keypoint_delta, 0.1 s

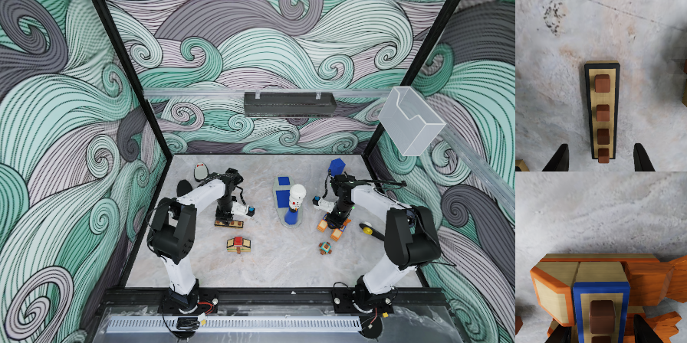R 331 823 427, 0 100 2, 64 -1 77, 48. L -123 806 438, 0 100 2, -11 2 -99, 51. Camera 869, 0 75 66, 100 0 0

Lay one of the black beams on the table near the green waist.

R500500500503500503497501496 L499508500498499492498501501
